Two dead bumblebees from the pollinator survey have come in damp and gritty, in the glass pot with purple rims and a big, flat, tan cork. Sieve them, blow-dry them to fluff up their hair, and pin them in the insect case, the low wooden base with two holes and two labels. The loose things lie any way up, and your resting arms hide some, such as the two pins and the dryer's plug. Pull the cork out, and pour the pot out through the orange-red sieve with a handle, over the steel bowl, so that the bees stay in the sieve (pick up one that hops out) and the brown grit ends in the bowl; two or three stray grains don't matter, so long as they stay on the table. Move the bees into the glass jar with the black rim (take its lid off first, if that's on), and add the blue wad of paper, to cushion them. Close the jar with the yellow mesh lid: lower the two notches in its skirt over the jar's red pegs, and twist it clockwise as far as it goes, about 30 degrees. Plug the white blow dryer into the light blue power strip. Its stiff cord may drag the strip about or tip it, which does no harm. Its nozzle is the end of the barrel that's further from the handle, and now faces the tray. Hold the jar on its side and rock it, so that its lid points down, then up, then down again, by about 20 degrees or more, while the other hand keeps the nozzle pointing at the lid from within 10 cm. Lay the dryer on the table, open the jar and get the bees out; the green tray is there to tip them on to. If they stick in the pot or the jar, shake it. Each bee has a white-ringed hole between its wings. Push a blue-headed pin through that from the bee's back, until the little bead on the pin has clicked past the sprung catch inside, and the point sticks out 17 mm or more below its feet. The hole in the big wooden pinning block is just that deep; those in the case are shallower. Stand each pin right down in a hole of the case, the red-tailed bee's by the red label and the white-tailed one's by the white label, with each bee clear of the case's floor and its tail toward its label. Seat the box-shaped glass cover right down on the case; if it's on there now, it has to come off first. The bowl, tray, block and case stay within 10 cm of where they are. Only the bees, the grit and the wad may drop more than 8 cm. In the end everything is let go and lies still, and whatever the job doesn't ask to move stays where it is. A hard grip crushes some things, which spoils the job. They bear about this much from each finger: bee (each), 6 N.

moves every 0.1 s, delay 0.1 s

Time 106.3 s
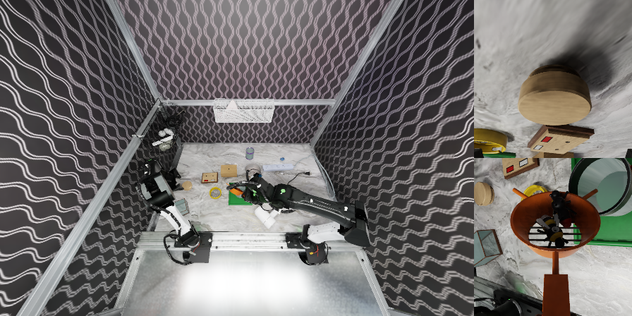C551 R507674326445576535580560495016 L407703362538591517459500591092

R504496500
R504497500
R504497500
R503500501
R503502501
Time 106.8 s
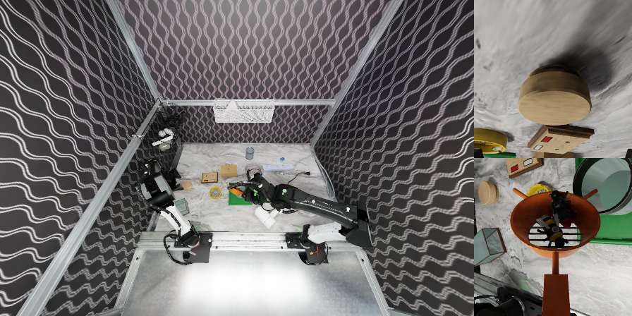C551 R507672326443575535579562495016 L407703362538591517459500591092

R502503501
R502503500
R501503500
R501502500
hold
R500501500497499501500
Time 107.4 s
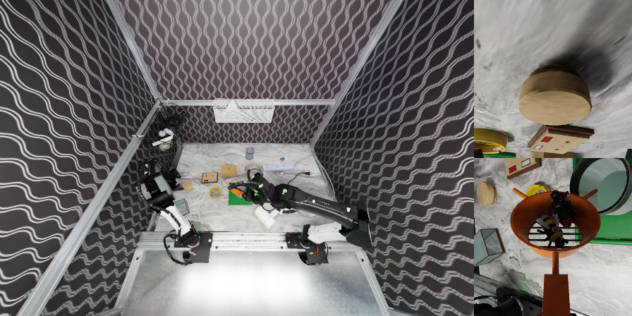C551 R508673326444575535579561495016 L407703362538591517459500591092

R500499500493499503500
R501498502490499505500
R501497502488499507500
R501495503487498508500
R500494502487498509500
